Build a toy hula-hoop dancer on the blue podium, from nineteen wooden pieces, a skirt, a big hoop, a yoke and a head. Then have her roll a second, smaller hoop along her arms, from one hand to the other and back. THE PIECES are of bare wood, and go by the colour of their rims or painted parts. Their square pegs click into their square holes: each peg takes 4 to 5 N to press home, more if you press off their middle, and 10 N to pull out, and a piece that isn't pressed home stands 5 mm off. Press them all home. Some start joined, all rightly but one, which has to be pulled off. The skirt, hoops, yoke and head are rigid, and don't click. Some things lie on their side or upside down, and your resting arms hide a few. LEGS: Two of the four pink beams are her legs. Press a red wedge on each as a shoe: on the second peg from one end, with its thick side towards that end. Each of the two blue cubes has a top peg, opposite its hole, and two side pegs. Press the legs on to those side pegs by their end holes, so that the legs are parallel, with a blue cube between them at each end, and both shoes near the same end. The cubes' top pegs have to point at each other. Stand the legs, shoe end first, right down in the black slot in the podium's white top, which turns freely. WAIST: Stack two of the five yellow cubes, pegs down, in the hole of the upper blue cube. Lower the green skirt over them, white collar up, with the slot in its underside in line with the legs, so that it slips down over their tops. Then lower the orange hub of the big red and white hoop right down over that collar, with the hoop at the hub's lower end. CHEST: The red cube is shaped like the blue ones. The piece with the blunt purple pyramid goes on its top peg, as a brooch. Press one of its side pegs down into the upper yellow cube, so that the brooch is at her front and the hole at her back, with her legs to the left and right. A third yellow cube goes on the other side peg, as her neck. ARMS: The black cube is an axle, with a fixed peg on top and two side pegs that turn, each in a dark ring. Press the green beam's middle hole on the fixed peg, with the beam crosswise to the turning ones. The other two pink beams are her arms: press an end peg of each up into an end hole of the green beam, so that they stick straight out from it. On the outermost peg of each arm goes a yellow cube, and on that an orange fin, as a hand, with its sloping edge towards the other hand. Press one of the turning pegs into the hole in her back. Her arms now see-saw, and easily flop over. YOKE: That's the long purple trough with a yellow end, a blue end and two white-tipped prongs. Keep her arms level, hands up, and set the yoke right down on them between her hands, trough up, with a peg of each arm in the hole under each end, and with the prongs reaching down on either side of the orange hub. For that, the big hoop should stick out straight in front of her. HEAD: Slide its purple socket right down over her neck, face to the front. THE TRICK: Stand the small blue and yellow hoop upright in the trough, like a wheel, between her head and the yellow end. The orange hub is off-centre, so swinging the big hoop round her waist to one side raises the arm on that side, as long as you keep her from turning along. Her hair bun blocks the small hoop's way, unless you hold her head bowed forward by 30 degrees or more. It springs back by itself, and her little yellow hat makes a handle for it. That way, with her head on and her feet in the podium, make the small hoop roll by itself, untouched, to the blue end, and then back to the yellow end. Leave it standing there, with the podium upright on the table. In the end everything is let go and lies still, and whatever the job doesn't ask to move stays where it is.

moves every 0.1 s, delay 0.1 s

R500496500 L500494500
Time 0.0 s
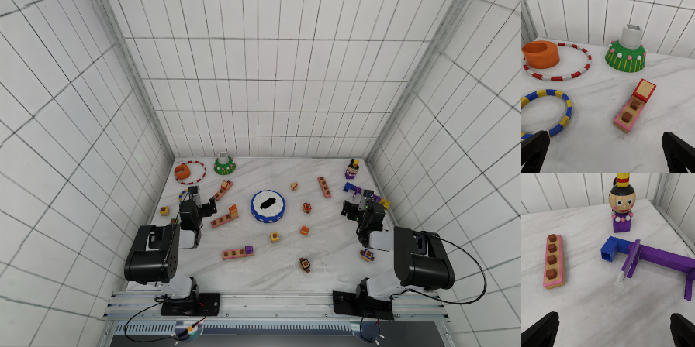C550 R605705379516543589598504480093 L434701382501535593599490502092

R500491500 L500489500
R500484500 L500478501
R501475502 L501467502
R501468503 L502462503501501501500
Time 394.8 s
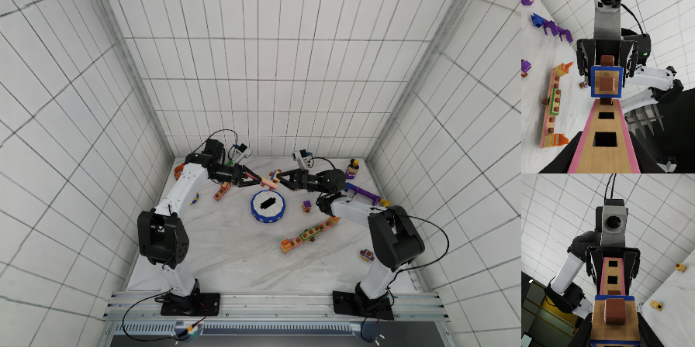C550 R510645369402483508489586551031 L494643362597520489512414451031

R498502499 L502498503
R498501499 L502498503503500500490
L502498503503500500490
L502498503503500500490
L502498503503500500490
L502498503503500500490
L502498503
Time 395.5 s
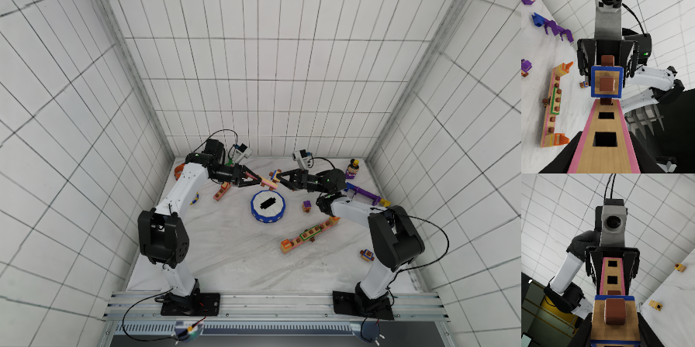C550 R510646370402483509490586551031 L495643362597520489512414451031

L502498502
L501498501
L501498501
hold
L501498501
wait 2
L500498501
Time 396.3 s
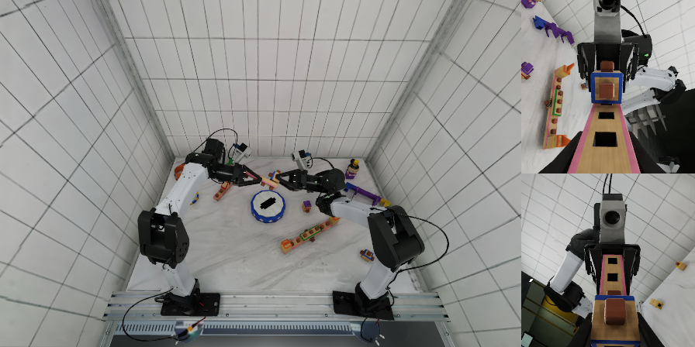C550 R509646369402483508489586550031 L495643362597520489512415449031

hold
hold
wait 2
R497504493500496499490 L502497505502499499490
R493508487499493497490 L503493509504499498490
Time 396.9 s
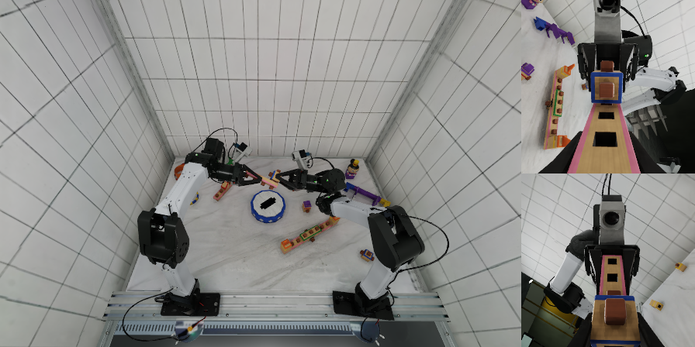C550 R509646369402483508490586550031 L495643363597520490513415449031

R491511481499490496490 L501492512506498498490
R489515475498487495490 L498492513508498498490
R489515476498487495490 L499493511508499498490
R489515476498487495490 L499493510508499498490
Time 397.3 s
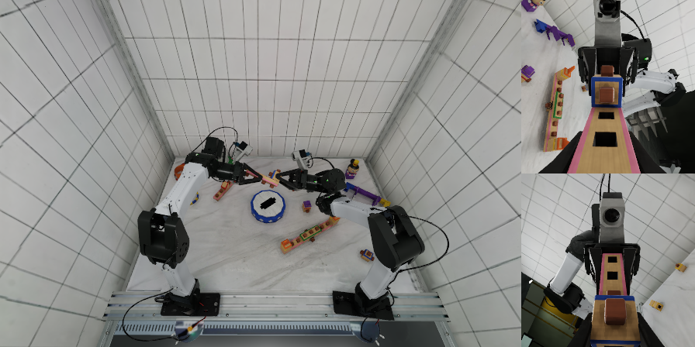C550 R509646369402483509490586550031 L495642364597520490512415449031

R489515476498487495490 L499493510508499498490
R489515476498487495490 L499493510508499498490
R489515476498487495490 L499493510508499498490
R489515476498487495490 L499493510508499498490
R492511483499491496490 L498496505506499498490
R495508488499493497490 L498498501504500499490
R497506492499495498490 L498500498503500499490
R498504495500497499490 L497502496501500499490
R499503497500498499490 L497503494
R501501499500499500490 L497504492500500499490
R501501500 L497504492
L497504493
L497503493
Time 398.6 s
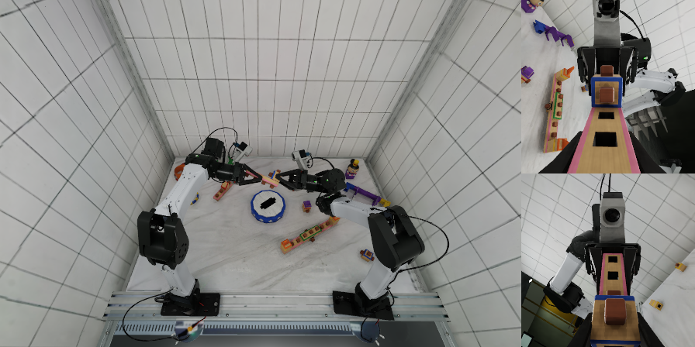C550 R509646369402483508490586551031 L495643363598519490511415448031

L498502495
L500501498
L502500500498500501490
hold
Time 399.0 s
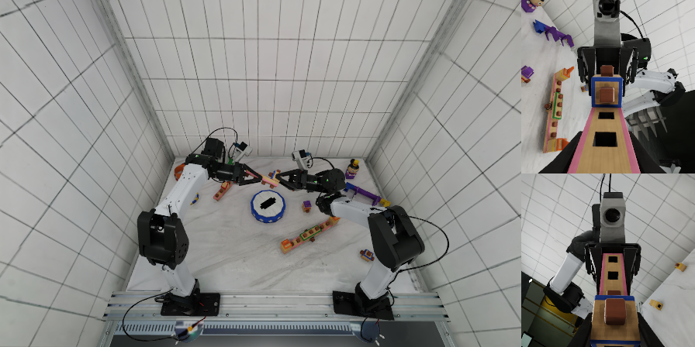C550 R509646369402483508489586551031 L495643363598519490512415449031

hold
R500502500 L499502500
R499503500 L500503500
R499503500 L500503500
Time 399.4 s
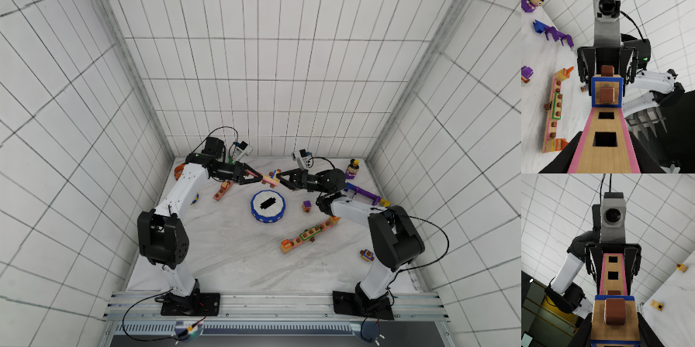C550 R509645369402483508489585551031 L495642363598519490512415449031

R499503500 L500503500
R499503500 L500503500
R499503500 L500503500
R499503500 L500503500
R499503500 L500503500
R500503500 L500503500
R500503500 L500503500
R500503500 L499503500
R500502500 L499503500
R499502500 L498503498
R499502500 L496503496500500501490
R499502500 L495504494
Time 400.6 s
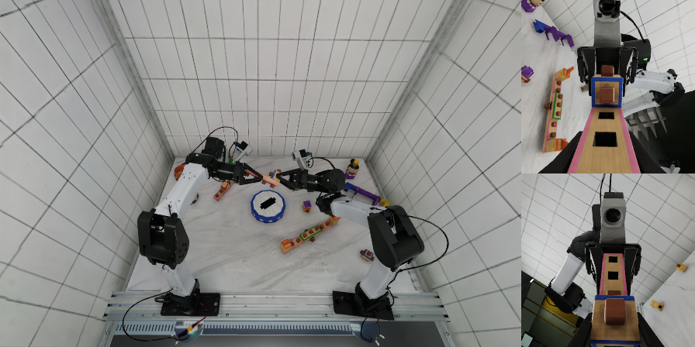C550 R509645369402482508489586551031 L495642363598520490512415449031

L494504492
L495503493
L495503494
L495503494
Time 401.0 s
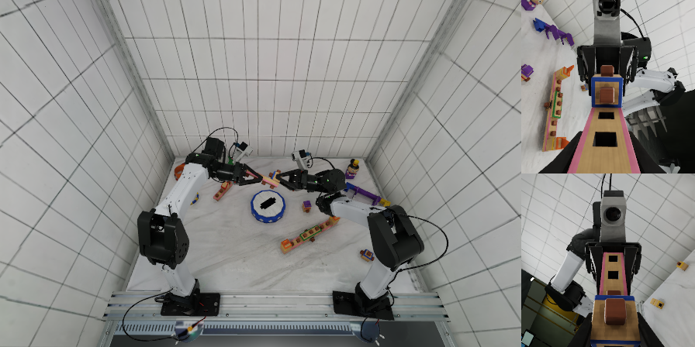C550 R509646369402483507489586550031 L495642363597520490512415449031

R500500502 L495503494
L495503494
L495503494
L495503494
L495503494
L496503494
L496501495
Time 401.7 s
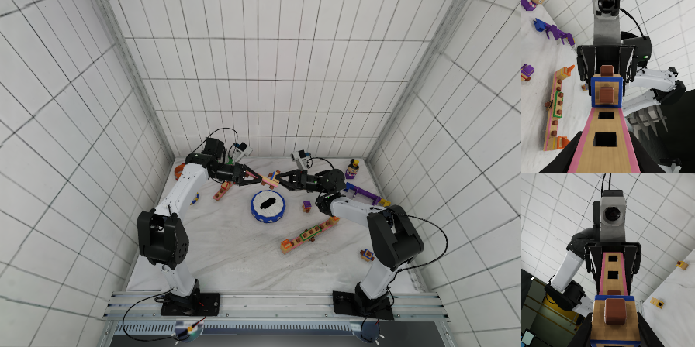C550 R509646369402483506489586550031 L495643363597520490512415448031

R502498501 L497500495
R501498501 L497500495
R501498500 L497500496
L497500495
R501498500 L498500496
R501498501 L498500496
R501498501 L497500496
R501498500 L498500496
R501498500 L498500496
R501498501 L498500496
R500498500 L498500496500499500533
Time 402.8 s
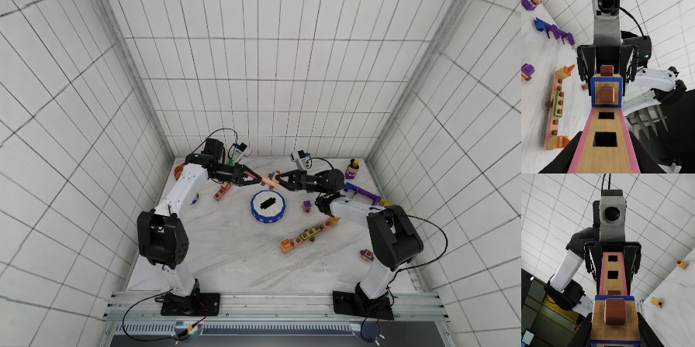C550 R508646368402484506489586550031 L495643363597520490512415448031

R499499499 L498500496500499500533
R499498499 L495499496500499500528
R500497500 L493499498
R501497500 L490499499
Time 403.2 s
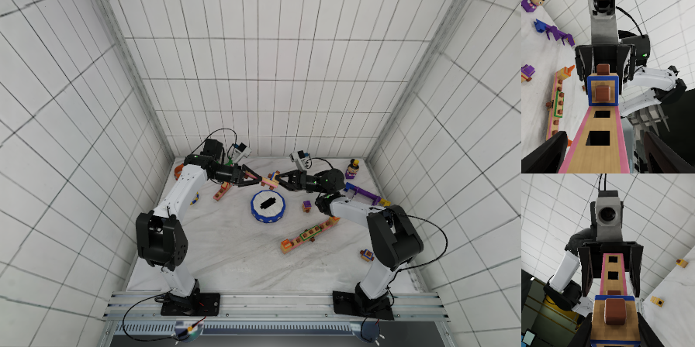C550 R508647368401484506489586549031 L494643362598520491512416447062

R501497500 L488498498
R501496500 L487496499
R501496500 L486500500496500500500
R509494506500502501490 L486504502495500500500
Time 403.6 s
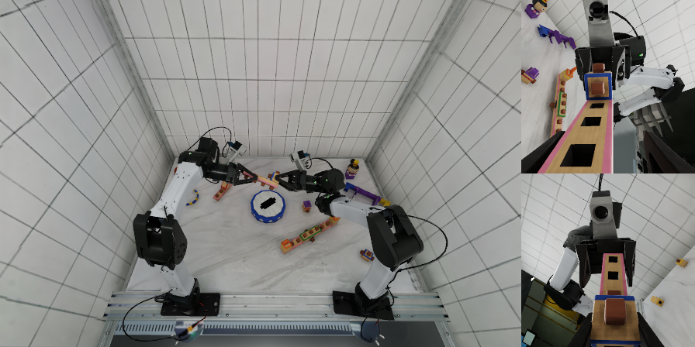C550 R508647368401484506489587549031 L490640362598520493513418444062

R518491512499503501490 L486505501496501500500
R528486519497504501490 L486503504500501500500
R536482525496505501490 L486502506504501500500
R529483519497504501490 L489502504
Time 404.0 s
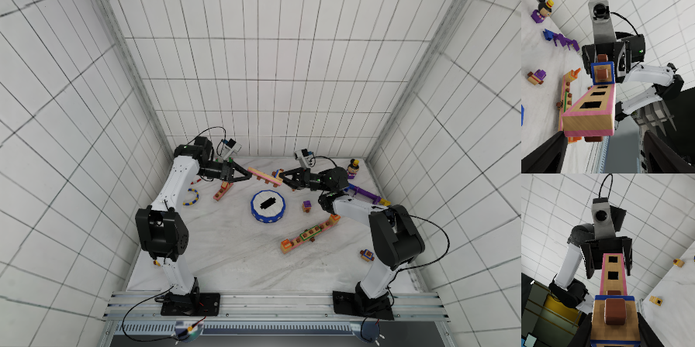C550 R514646372402485509491588547031 L485640364598521494513420441062

R529484516496503501490 L490503507505501500500
R531486515494502500490 L490505510507501500500
R533484516494502500490 L489506512509500500500
R538484518494504500490 L487508515511500500500
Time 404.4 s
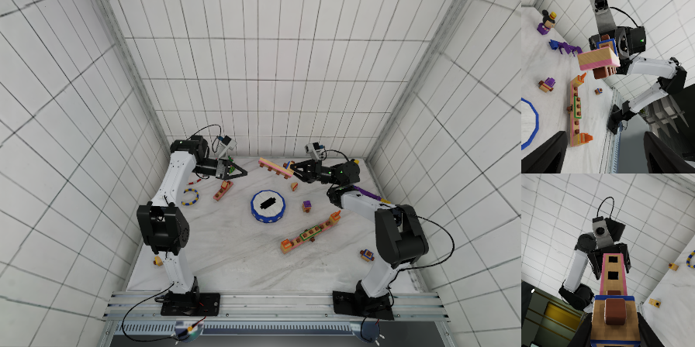C550 R524642378402486513493590543031 L482640367598521496513427433062

R538486517494504499490 L487507517514500501500
R529490512494502499490 L490507516512501501500
R525493511496502499490 L488509517513501502500
R521497510497501498490 L486511519515500502500
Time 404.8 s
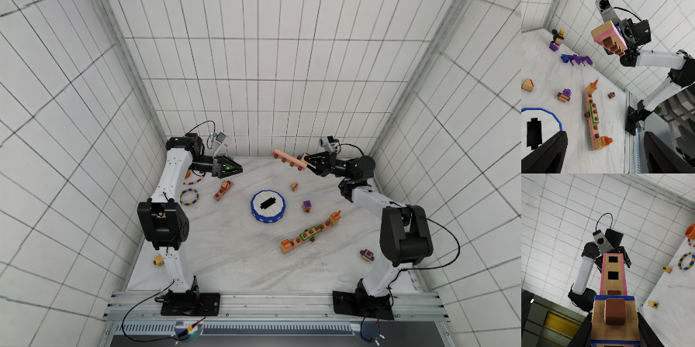C550 R536638383402488518496592539031 L478640372598521500513441421062

R514504510499501497490 L484513520515500503500
R509509510502501496490 L484514519514500504500
R494518507507498495490 L488513516511500504500
R484525505511496494490 L491514510507500504500
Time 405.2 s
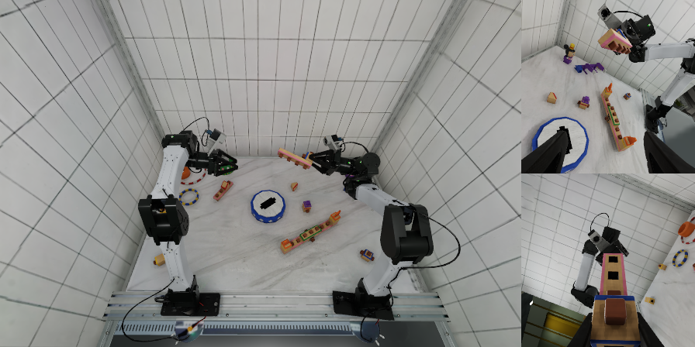C550 R540640385402491518499593537031 L473641378598521505514457411062

R477531503514495494490 L495513505502500504500
R471534500517494494490 L497513504499500503500
R478523499515495495490 L499512503497500503500
R479524498516495496490 L499512503495500503500
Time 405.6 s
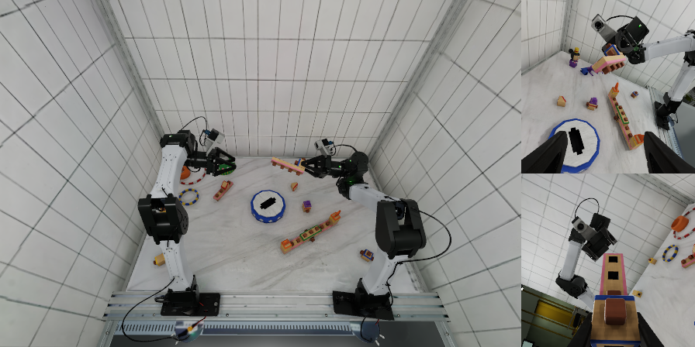C550 R533650386401496511501590544031 L472641379597522506514465407062

R479525497518495496490 L499512503495500503500
R481520497516496497490 L499512503495500503500
R478524494516494497490 L499513502494499503500
R477526492517493497490 L499513502493499502500
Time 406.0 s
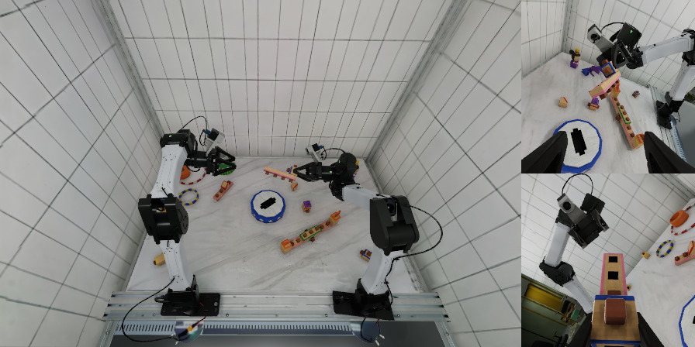C550 R527658386400499505502584554031 L472641380597522507514467407062

R482521494515495497490 L499513502493499502500
R479524491515494498490 L499512501492499502500
R478526489517493498490 L499512500492499502500
R482522492515494499490 L499512500491499502500
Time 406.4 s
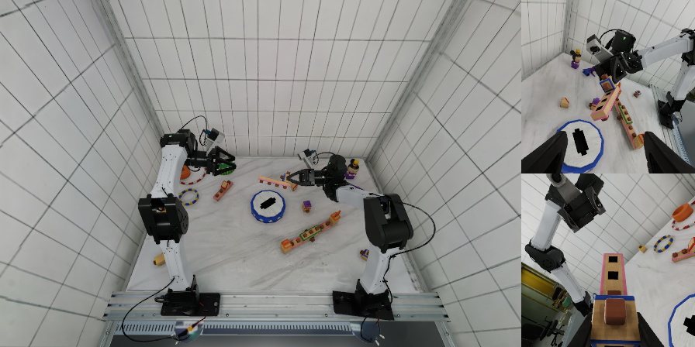C550 R521666383400502498500578563031 L471641380597522507514468406062

R479525488515493499490 L499512500491499502500
R478525486517492500490 L499512500491499502500
R481519487515493500490 L499512500491499502500
R476519483516492500490 L499512500491499502500
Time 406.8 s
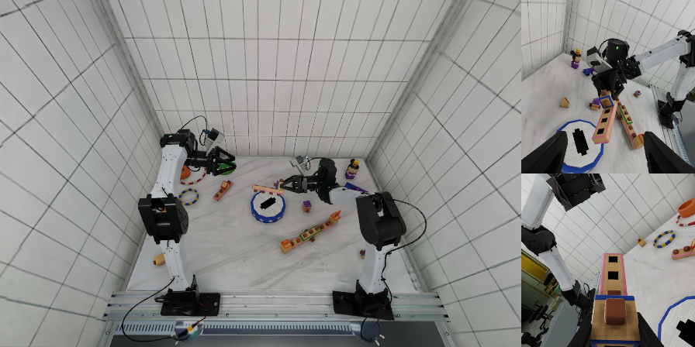C550 R515673380400504492497570571031 L471641380597522507514468406062

R473518480518492500490 L499512500492499502500
R474515481517492501490 L499511500493500502500
R471516479518492501490 L499509501495500501500
R470516479518493501490 L500506501497500501500
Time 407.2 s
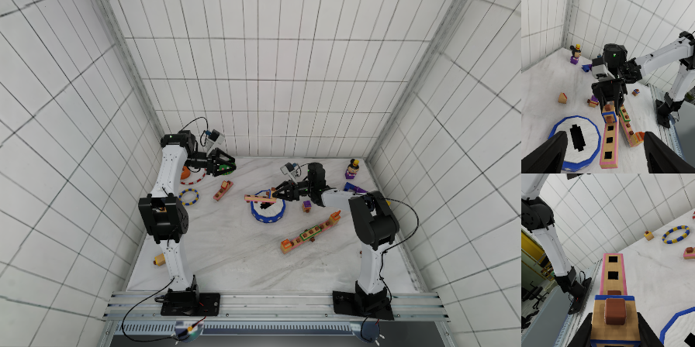C550 R506679374402506483490560579031 L471643380597524506515463408062

R471514479518494501490
R469514476519494501490
R469514475520494501490
R472515476519494501490
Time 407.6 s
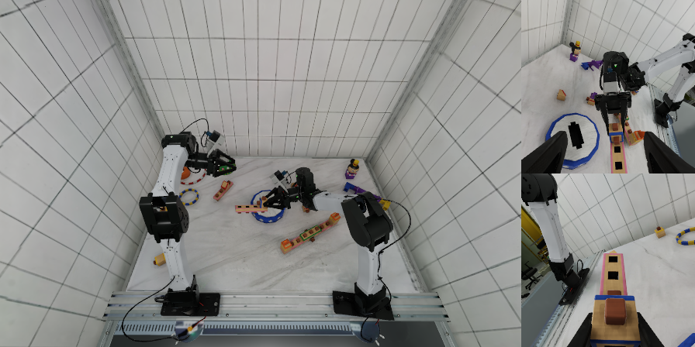C550 R497682366403508475482547586031 L471644380597525506515461409062

R472517474519494501490
R473518472519493501490
R475517474518493501490
R476517471518492501490
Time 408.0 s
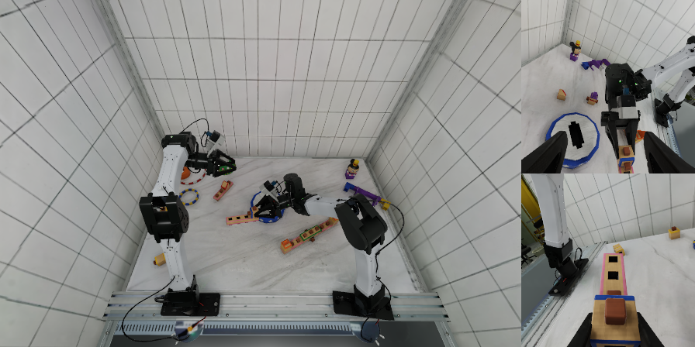C550 R488686356406512469474532591031 L471645380597525506515461409062

R477518469518492502490
R480516472517493502490
R480517470517492502490
R480520468517491502490
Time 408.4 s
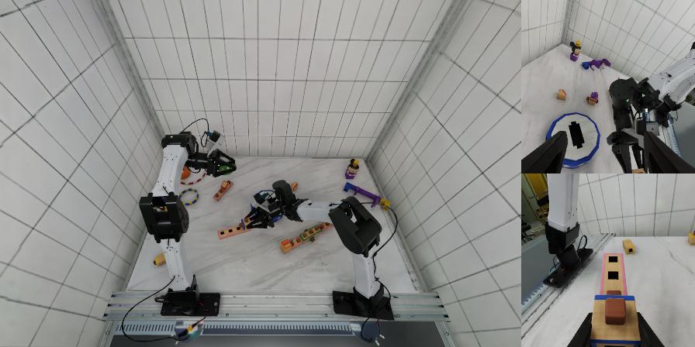C550 R480689347409516462465517592031 L471645380597525506515461409062

R485519474514493501490
R484520478513493500490
R483520483513494500490
R480524492510495499490
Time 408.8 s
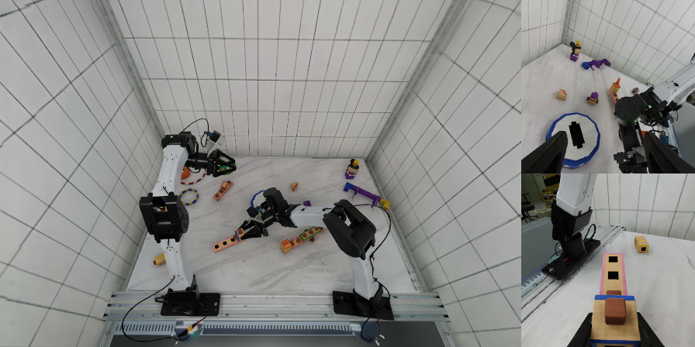C550 R474694338412521457457505590031 L471645380597525506515461409062

R478527497508496498490
R481528504504498498490
R487527506503500498490
R492519504
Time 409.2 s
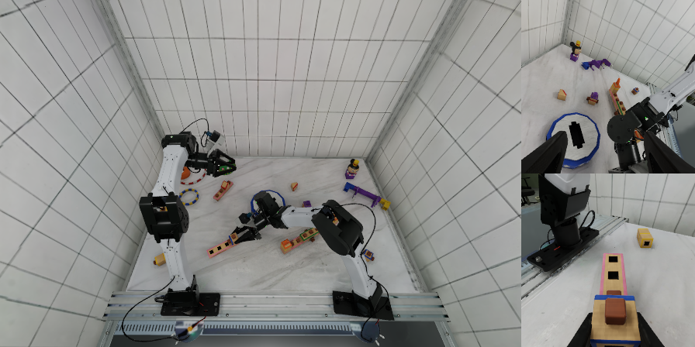C550 R468701337414525455454500589031 L471645380597525506515461409062

R495515502
R495511501502499501490
R495510500
R496507500
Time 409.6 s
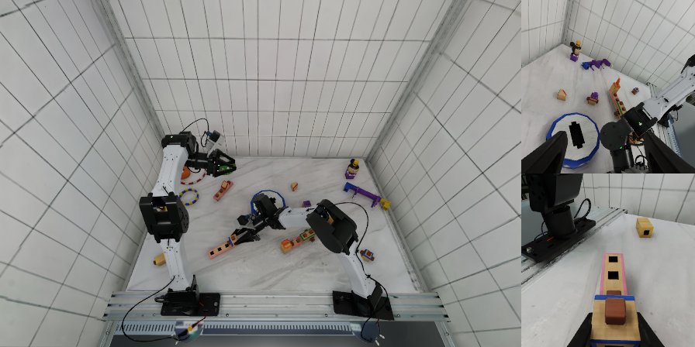C550 R467708339415527456454502589031 L471644380597525506515462409062

R497506499502499502490
R497505499503499502490
R497507499503499502490
R497508499
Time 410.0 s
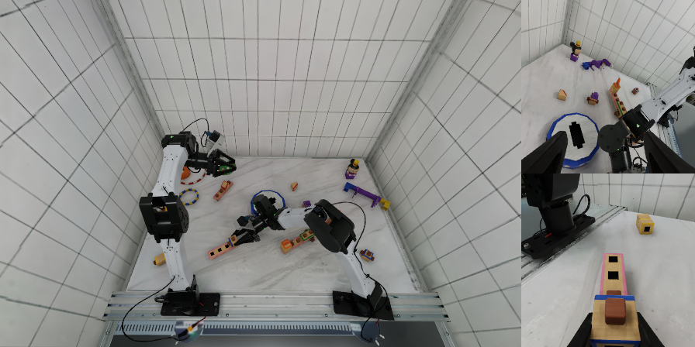C550 R467710339415527456454502589031 L471644380597525506515462409062

R497508499
R497507499
R497504499502499502490
R497502499502499502490
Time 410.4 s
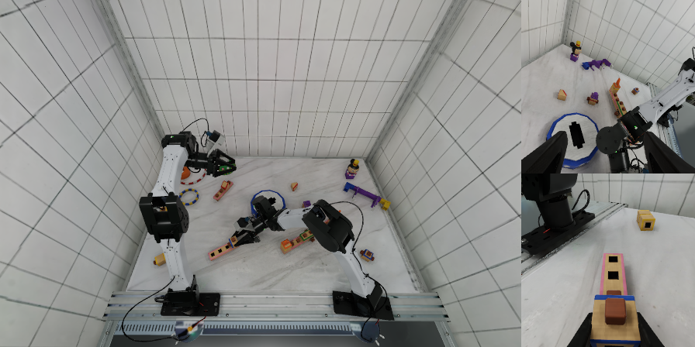C550 R467712339415528456454502589031 L471644380597525506515462409062

R497500499502499502490
R497500499502499502490
R497500499
R497500499502499502490
R497500499
R497500499502499502490
R498500498
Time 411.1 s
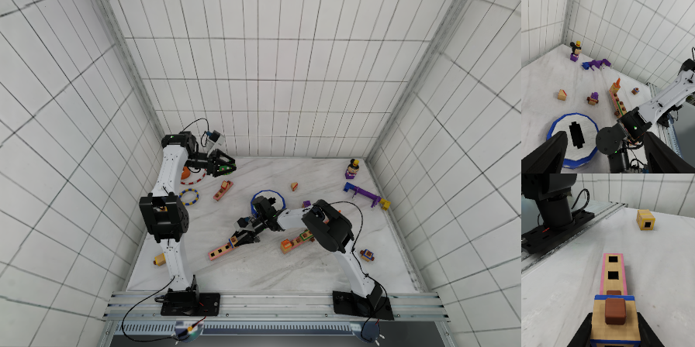C550 R467712339415528456454501589031 L471644380597525506515462409062

R498500498
hold
hold
hold
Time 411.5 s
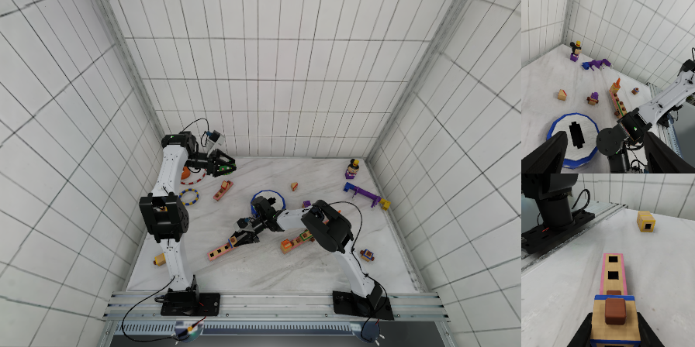C550 R466712339415527456454499589031 L471644380597525506515462409062

hold
R500500499500500500525
R500500499499500500525
R506498503500500500522
R512497507
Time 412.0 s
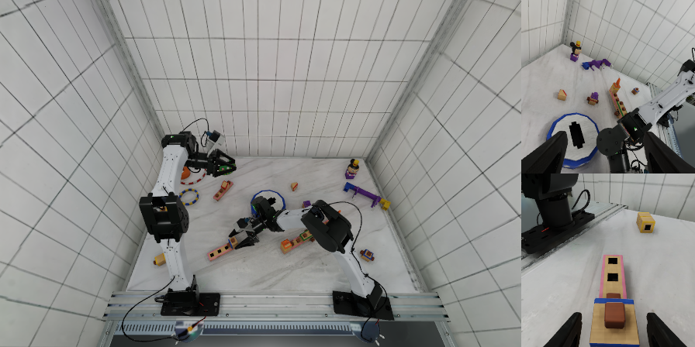C550 R466712339414527456454498589054 L471644380597525506515462409062

R519494511
R525489513498501498500
R529477514497503497524
R531465512497505497524
